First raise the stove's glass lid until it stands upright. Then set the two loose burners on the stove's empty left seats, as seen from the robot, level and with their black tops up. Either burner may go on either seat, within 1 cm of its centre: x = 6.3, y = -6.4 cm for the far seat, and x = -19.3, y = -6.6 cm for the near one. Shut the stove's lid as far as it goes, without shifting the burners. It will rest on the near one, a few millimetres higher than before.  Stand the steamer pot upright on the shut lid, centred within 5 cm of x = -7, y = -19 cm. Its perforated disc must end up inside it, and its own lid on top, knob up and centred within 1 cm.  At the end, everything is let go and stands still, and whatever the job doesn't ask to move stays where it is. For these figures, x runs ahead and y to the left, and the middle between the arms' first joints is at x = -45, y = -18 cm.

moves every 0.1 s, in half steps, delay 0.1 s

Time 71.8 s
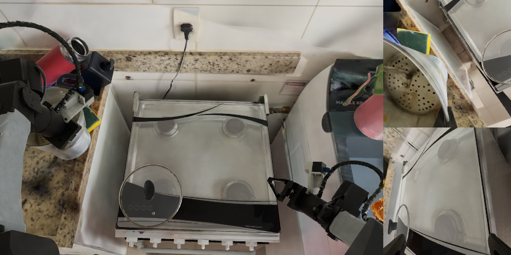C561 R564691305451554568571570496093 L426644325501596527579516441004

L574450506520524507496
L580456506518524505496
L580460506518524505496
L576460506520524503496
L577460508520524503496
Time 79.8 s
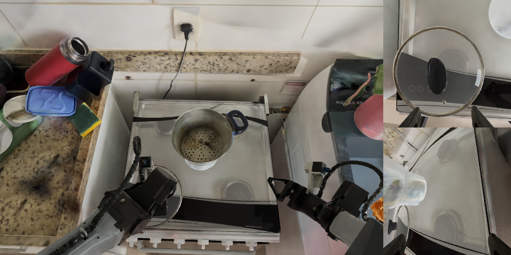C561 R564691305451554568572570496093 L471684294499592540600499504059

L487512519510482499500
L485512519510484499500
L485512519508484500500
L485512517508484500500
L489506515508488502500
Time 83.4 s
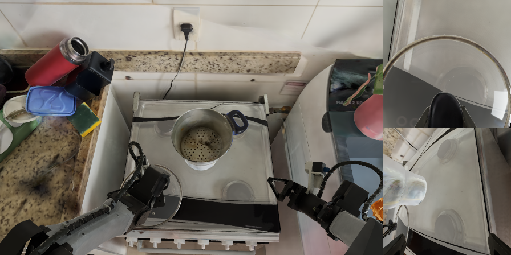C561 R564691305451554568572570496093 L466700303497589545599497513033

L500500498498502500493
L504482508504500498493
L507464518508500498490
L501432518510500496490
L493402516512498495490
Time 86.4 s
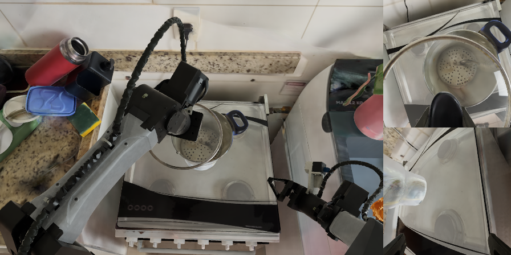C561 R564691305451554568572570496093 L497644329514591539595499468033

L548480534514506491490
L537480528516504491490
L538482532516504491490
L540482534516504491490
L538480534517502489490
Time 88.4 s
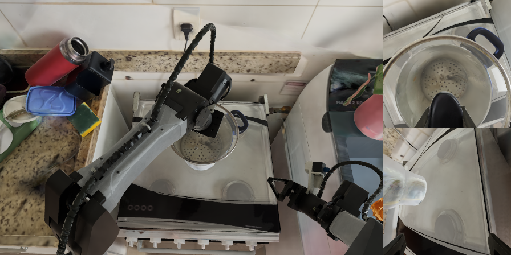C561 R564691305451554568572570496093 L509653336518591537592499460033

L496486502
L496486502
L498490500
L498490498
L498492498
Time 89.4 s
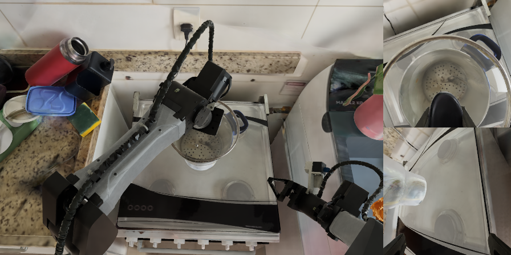C561 R564691305451554568572570496093 L508651337518590540592499461033

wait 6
L500520498498504500490
L502534498
L502542496498506500490
L502544496498508500490
L504536500500508500490
L506526502502508498490
L508518502502506496490
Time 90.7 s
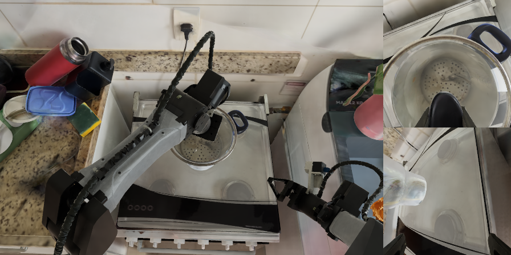C561 R564691305451554568572570496093 L508657336516591538592500460033

L506518502502506496490
L506522500
L506524498
L506522498
L504516498
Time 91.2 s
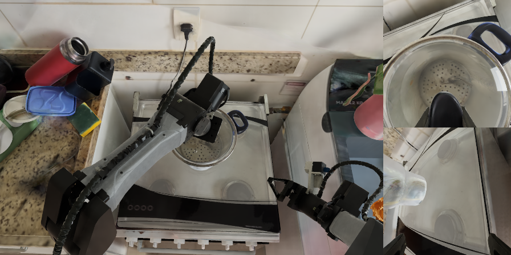C561 R564691305451554568572570496093 L508660336517590539592500460033

L504510498
L504510498
L504508496
L504510496
L504508496
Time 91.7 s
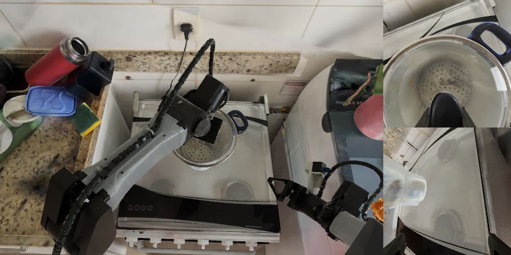C561 R564691305451554568572570496093 L509661336518590539591499459033

L502504498
L500504500
L500504500
hold
hold
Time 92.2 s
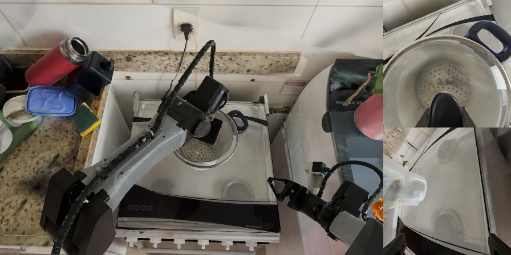C561 R564691305451554568572570496093 L509661336520590539590498457033

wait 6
L498502500500500502528
L498502500498500502528
L498504498498500502518
L494512494494498504500
L496512492494500504500
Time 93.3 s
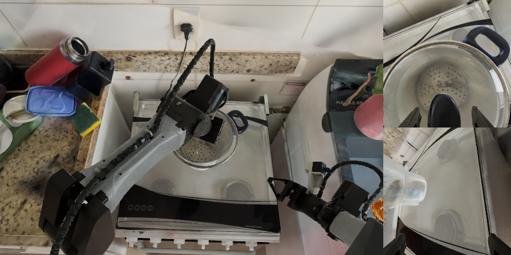C561 R564691305451554568572570496093 L510660336521589540590498457060

L494512494494498504500
L492480490494498504500
L489444489
L481422479
L466422462
L447438439492500506500
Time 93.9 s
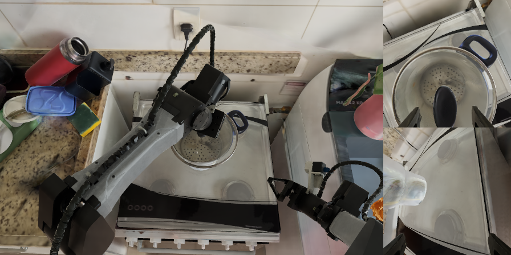C561 R564691305451554568572570496093 L509650336521589541590498457060

L438440429494500504500
L434440427
L432448427494500504500
L449482446490500506500
L470510467488500509500
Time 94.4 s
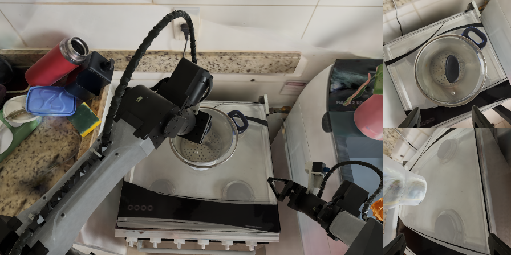C561 R564691305451554568572570496093 L499633325522587543590498457060

L485528483488500509500
L492528490490500506500
L494526494492500504500
L496526494492500504500
L496520496494500504500
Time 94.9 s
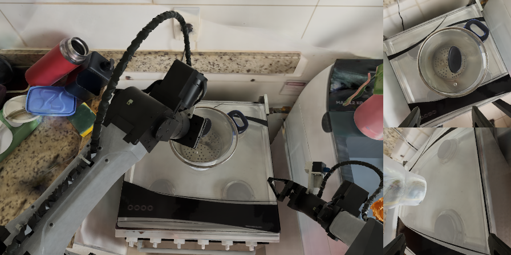C561 R564691305451554568572570496093 L497633322520589541591499458060

L498512500
L500508502
L500508502
L500508502
L500506500
hold
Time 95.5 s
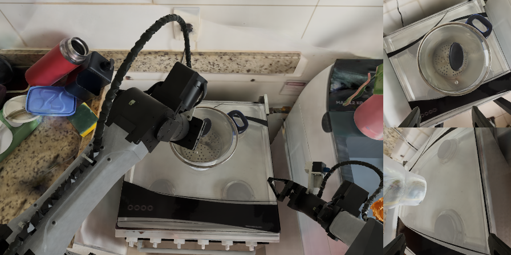C561 R564691305451554568572570496093 L496635321519590539591499458060

hold
hold
hold
hold
hold
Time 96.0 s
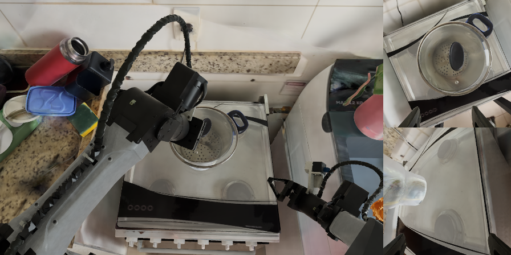C561 R564691305451554568572570496093 L496635321519590539591499458060

hold
hold
hold
hold
hold
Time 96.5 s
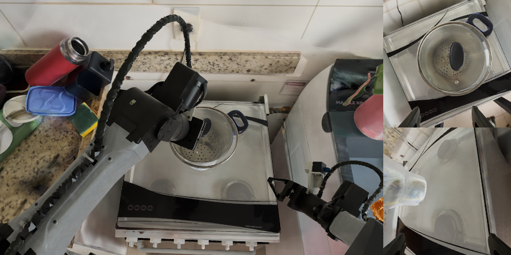C561 R564691305451554568572570496093 L496635321519590539591499458060

hold
hold
hold
hold
hold
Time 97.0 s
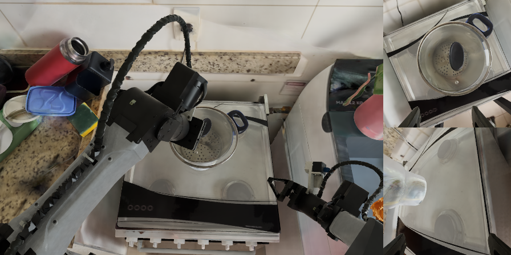C561 R564691305451554568572570496093 L496635321519590539591499458060

done
